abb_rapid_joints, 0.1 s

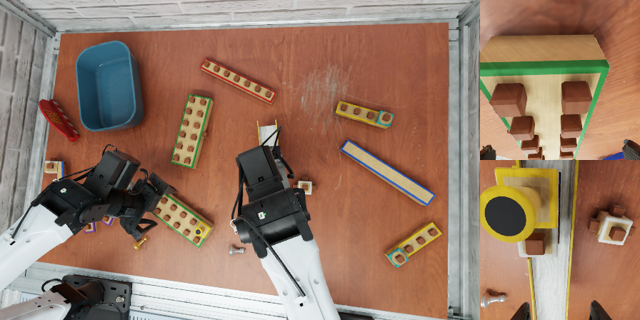R joints 26 98 76 -68 0 17, 277 -169 118, -1 1 -100, 15 -99 -1, 46. L joints -26 100 61 -50 20 -88, 245 118 57, -14 -31 -94, 88 -48 3, 93. Camera 318 -181 696, 9 17 -98, 7 -98 -17
T_ROB_R: MoveAbsJ [26.1,97.6,76.4,-68.4,0.2,17.1], vmax, fine, tool0;
T_ROB_R: g_MoveTo 46.0;
T_ROB_L: MoveAbsJ [-26.1,99.8,61.2,-50.4,19.6,-87.6], vmax, fine, tool0;
T_ROB_L: g_MoveTo 93.4;

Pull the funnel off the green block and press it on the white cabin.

T_ROB_R: g_MoveTo 46.7;
T_ROB_L: MoveAbsJ [-27.4,101.4,58.6,-47.4,19.8,-88.8], vmax, fine, tool0;
